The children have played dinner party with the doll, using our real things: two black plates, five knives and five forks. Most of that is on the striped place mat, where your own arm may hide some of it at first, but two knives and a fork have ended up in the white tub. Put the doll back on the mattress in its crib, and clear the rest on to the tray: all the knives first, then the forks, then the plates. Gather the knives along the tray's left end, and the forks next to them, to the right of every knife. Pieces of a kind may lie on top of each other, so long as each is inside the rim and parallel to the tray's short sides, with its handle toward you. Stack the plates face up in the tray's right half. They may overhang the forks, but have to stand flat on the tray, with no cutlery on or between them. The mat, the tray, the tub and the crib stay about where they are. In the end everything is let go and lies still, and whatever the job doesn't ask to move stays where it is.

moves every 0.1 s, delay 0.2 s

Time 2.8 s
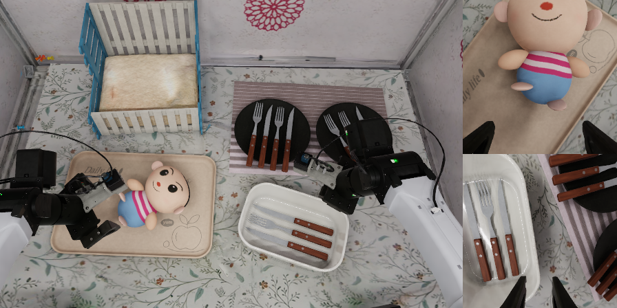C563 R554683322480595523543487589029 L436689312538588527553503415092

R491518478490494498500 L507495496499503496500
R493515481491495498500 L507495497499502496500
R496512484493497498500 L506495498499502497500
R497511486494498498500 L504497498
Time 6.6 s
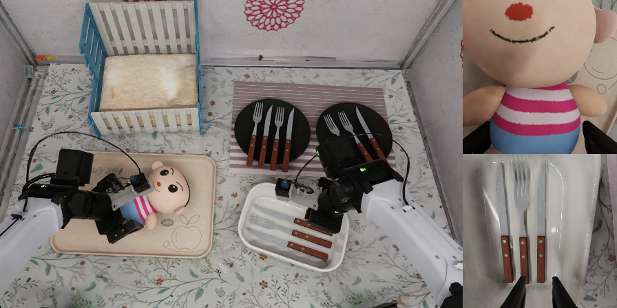C563 R548693311483598506532500595029 L447702316545587522544500410092

L500509502
L499506502
L497504501
L497503500
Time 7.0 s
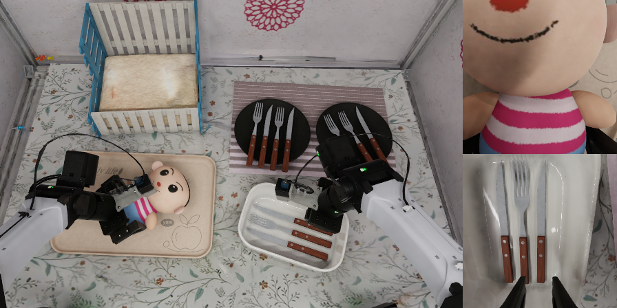C563 R548693311483598506532500595029 L448704317545587521544500410092

L497503500
L497503499
L498503499
L498503499
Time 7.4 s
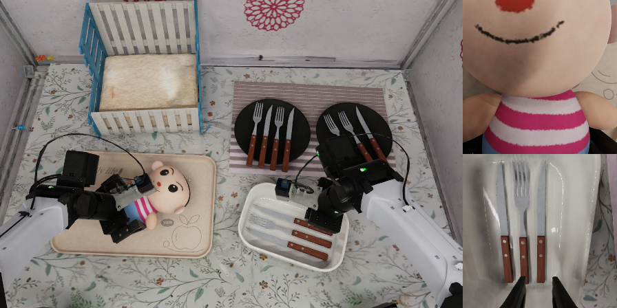C563 R548693311483598506532500595029 L448705317544587522544500410092

hold
hold
hold
hold
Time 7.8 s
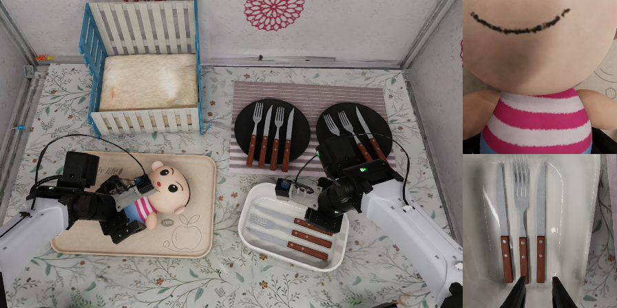C563 R548693312483598506532500595029 L448705317543587522545500411092

L500500500500500500460
L500500500500500500460
L500500500500500500460
L500500499500500500460
L500500500500500500460
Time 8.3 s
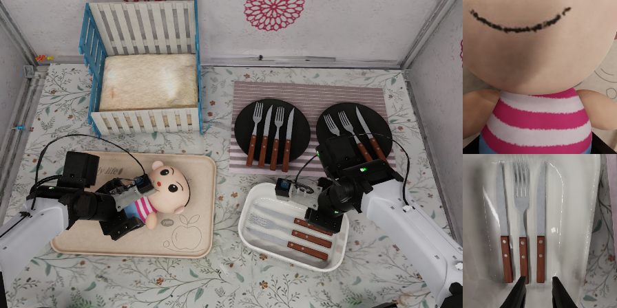C563 R548693312483598506532500595029 L448705317543587522545500411075

L500486500
L500471500
L500457500
L500446503
L501444503
